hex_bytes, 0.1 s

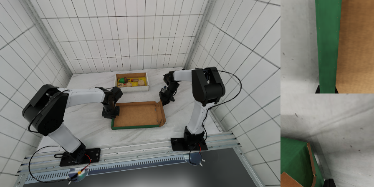R 150 635 446, -38 88 -28, 93 37 -8, 0. L -180 655 360, 0 100 2, 100 0 5, 8. Camera 675, 0 75 66, 100 0 0

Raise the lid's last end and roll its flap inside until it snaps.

8007FB8007FF7F57FAFFF800800800800800800FFF
